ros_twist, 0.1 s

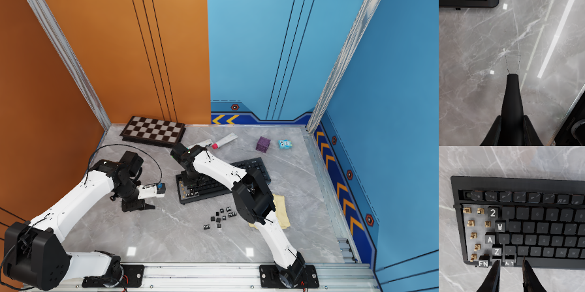R 339 42 69, 17 5 -98, 29 -96 0, 26. L 213 230 125, 1 -10 -99, -97 -26 2, 23. Camera -124 -59 885, 64 0 -77, 0 -100 0

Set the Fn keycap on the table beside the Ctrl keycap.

right_twist: {linear: {x: -0.037, y: 0.048, z: -0.027}, angular: {x: -0.02, y: 0.03, z: 0.00}}
right_gripper: {position: 0.026}
left_twist: {linear: {x: 0.000, y: 0.000, z: 0.000}, angular: {x: 0.00, y: 0.00, z: 0.00}}
left_gripper: {position: 0.000}
